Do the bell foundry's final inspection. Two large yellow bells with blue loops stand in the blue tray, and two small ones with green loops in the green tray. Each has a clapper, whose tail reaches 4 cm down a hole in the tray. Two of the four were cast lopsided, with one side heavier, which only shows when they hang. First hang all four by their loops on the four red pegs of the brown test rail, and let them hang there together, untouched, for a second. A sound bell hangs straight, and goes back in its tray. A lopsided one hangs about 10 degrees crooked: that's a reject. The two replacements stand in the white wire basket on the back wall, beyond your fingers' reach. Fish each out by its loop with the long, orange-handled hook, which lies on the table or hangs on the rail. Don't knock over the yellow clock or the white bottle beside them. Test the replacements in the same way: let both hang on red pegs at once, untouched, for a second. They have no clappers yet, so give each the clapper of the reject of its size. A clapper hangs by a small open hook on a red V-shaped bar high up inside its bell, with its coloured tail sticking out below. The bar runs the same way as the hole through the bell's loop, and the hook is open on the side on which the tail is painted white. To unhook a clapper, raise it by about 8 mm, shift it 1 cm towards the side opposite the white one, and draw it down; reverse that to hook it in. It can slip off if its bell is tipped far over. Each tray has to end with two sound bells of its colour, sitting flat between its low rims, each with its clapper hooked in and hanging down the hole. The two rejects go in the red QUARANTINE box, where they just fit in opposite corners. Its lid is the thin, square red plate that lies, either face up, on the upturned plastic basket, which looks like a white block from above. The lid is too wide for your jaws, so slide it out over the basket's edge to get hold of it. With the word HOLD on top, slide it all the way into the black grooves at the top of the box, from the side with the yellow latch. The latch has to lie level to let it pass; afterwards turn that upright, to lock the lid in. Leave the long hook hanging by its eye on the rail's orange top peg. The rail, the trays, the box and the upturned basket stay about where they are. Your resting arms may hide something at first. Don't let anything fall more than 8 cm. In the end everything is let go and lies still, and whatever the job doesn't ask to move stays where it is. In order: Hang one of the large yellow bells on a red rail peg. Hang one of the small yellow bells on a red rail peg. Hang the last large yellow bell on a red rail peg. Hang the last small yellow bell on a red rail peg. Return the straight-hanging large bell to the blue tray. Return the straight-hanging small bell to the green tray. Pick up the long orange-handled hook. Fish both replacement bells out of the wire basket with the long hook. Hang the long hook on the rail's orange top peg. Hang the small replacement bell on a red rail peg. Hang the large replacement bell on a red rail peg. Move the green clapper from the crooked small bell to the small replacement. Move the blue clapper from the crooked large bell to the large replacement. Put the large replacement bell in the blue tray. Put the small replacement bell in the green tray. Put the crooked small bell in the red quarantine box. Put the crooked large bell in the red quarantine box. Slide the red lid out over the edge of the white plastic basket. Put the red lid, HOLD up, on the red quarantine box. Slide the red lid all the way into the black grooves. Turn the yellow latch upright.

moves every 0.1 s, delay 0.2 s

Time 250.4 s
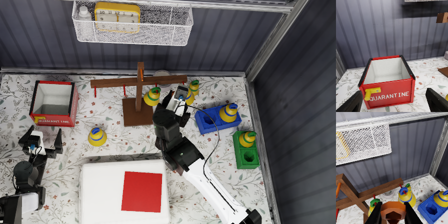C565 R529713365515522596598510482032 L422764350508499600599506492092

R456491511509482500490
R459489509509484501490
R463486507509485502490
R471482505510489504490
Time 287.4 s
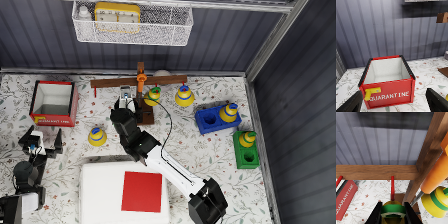C565 R491739373487535593599501514032 L422764350508499600600506492092

R498500508
R497502508
R497504509
R497506509
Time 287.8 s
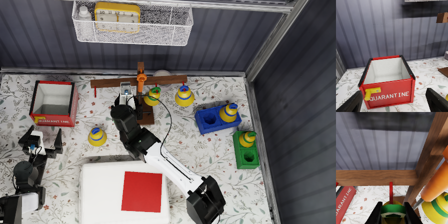C565 R491739376488534593599501513032 L422764350508499600600506492092

R497506509
R498504507
R497504506
R497504505
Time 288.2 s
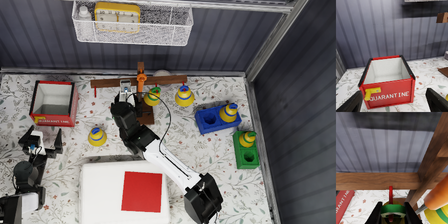C565 R491741379488535593599500512032 L422764350508499600600506492092

R496505506
R496506507
R497503505
R498501503
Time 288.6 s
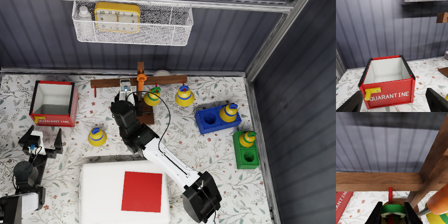C565 R491742381488535593599500513032 L422764350508499600600506492092

R499501502
R499501502
R499501502
R499501502
hold
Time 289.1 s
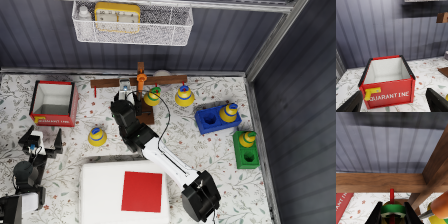C565 R490743381487535593599500514032 L422764350508499600600506492092

hold
hold
hold
hold
